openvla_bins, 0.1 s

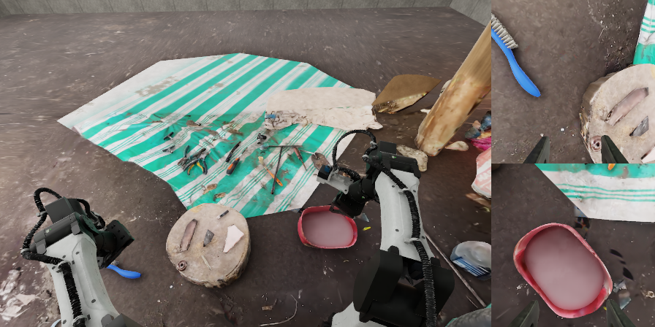R 274 116 698, -25 40 88, 58 -66 47, 56. L -337 225 645, 2 35 94, 67 -70 25, 43. Camera 813, -3 -68 -73

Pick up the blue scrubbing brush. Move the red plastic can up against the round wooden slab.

132 127 140 130 112 105 149 120 146 133 121 123 105 113
